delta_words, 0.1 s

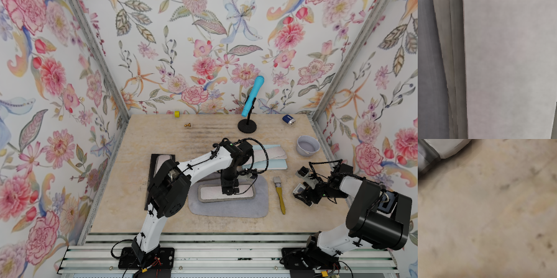R 414 840 390, -41 82 40, 71 1 70, 81. L 78 782 394, 3 100 4, 7 3 -100, 90. Camera 863, 0 77 64, 100 1 0

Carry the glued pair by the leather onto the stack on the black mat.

R down 1 tipaway 0 open 1 L left 5 down 11 near 11 tipnear 2 cw 1 tipleft 3 open 1
